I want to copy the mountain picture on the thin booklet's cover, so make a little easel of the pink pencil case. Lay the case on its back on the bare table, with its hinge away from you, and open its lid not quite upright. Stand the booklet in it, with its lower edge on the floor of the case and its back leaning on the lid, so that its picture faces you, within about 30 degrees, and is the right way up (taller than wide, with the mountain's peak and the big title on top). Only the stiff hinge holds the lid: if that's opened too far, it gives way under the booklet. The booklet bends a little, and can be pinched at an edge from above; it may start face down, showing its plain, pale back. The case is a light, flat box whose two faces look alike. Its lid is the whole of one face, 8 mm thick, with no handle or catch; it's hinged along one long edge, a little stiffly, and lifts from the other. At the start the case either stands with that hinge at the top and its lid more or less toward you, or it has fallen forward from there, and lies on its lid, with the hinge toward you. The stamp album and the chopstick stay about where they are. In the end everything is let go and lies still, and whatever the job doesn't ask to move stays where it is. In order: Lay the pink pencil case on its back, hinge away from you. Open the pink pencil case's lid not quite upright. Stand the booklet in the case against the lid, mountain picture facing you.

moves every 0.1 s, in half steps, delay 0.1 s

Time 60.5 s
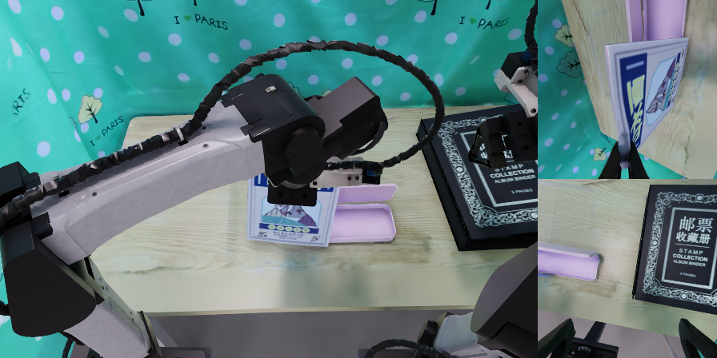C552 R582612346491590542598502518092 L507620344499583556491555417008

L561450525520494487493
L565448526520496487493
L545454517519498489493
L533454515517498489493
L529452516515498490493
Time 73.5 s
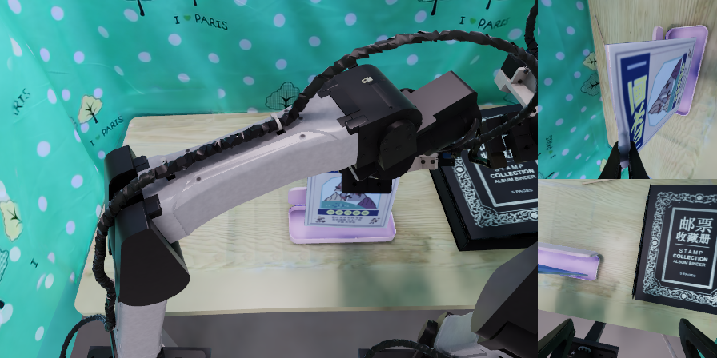C552 R582612346491590542598502518092 L530616347504577564499564423008

L501536467497492505493
L496532462497492507493
L490532465497494509493
L487530470497494507493
L485530484497494507493
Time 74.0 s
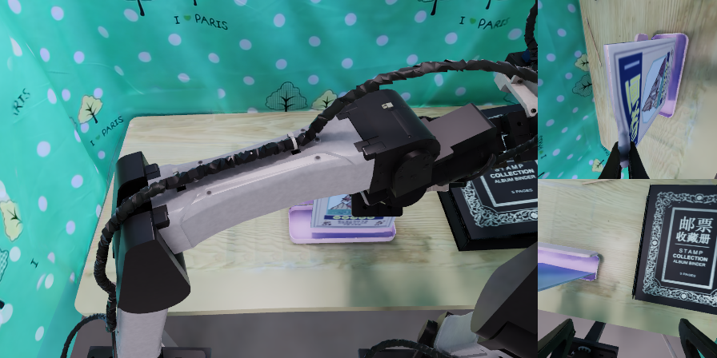C552 R582612346491590542598502518092 L532619340504578562500562422008

L483528497497494507493
L486520514495494505493
L488520528494496503493
L491520546492498503493
L492520562490498504493
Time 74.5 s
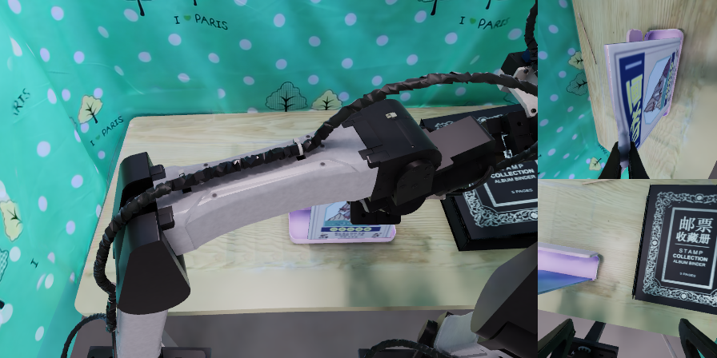C552 R582612346491590542598502518092 L531622340501579561501561421008

L496522567488500504493
L502522566486502502493
L506526564484504502493
L506530562482504503493
L505534556480504503493
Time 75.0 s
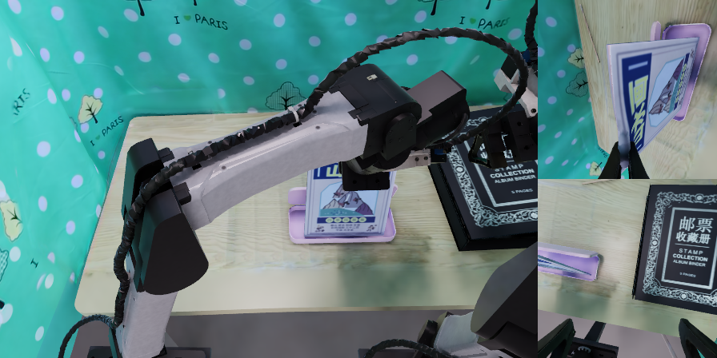C552 R582612346491590542598502518092 L530623353500582557502557418008

L501536546480504503493
L497536535481504505493
L495532519485504506493
L496532513485504506493
L496530513487502506493
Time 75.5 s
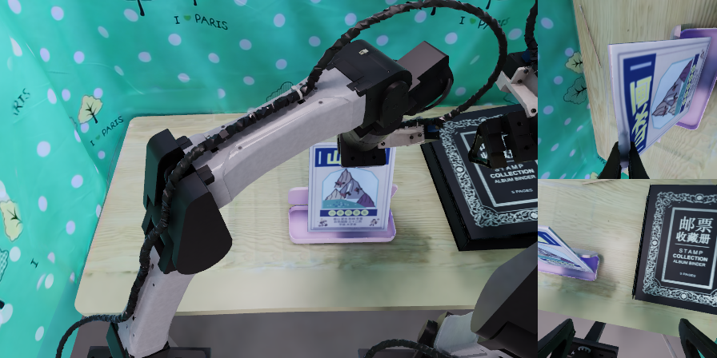C552 R582612346491590542598502518092 L531625362502585552503552415008

L495532517487502506493
L493534517487500506493
L490534516485500506493
L492532515485500506493
L492530513487500506493
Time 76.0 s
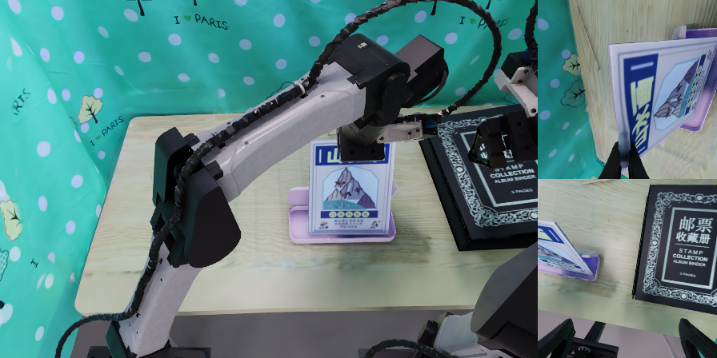C552 R582612346491590542598502518092 L531626365502587549502549413008

L491528509489500506493
L490526504491500506493
L492524503493500505493
L492522503492500503493
L492522503492500503493
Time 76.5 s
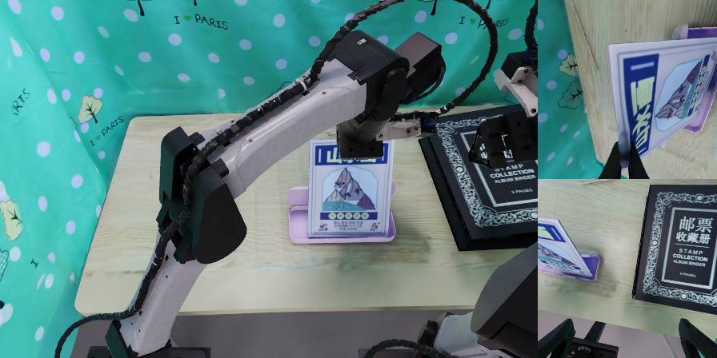C552 R582612346491590542598502518092 L531627366502588547501547412008

L492522503493500505493
L494520501495500505493
L496516499
L497508496
L497502496
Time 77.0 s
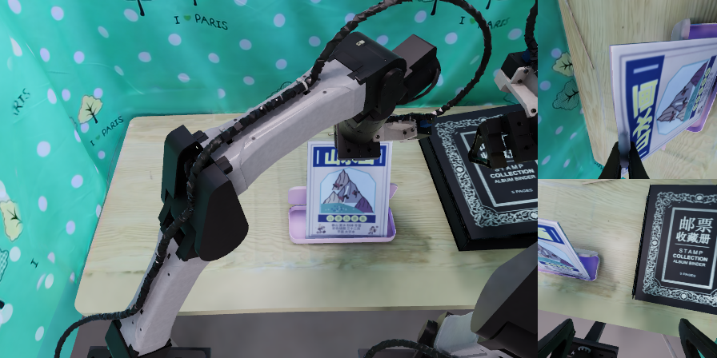C552 R582612346491590542598502518092 L530630367500589545501545411008

hold
hold
hold
L498498498500500500529
L498498498500500500529
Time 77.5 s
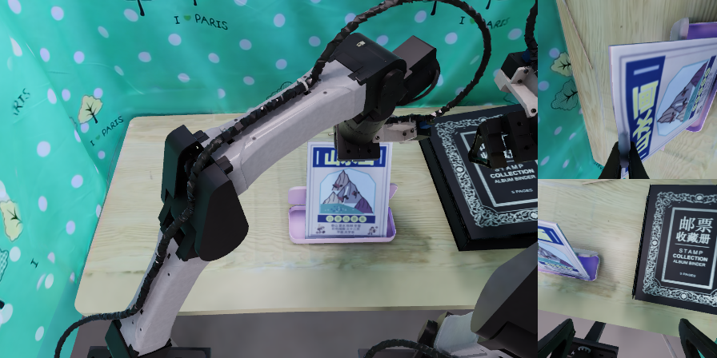C552 R582612346491590542598502518092 L530630367500590544501544410011

L500498498500500500521
L500494500
L502494500
L502494502
L501468492510500498500
L499444484516500498500
L479430481522498499500
